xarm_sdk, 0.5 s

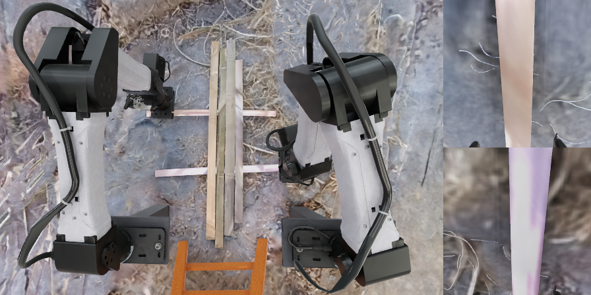R 168 -177 84, 0 0 -100, -100 -2 0, 45. L 360 210 61, -3 0 -100, 100 -2 -3, 45. Camera 156 -14 865, 9 5 -99, 0 -100 -5
right.set_servo_cartesian([168.4, -177.3, 84.1, 179.8, 0.3, -88.7])
right.set_gripper_position(420)
left.set_servo_cartesian([360.2, 210.0, 61.5, -178.4, 0.3, 89.0])
left.set_gripper_position(420)

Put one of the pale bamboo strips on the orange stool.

right.set_servo_cartesian([161.5, -177.2, 69.1, 179.5, -0.5, -88.6])
right.set_gripper_position(414)
left.set_servo_cartesian([360.6, 210.6, 46.7, -178.5, 0.3, 89.0])
left.set_gripper_position(414)
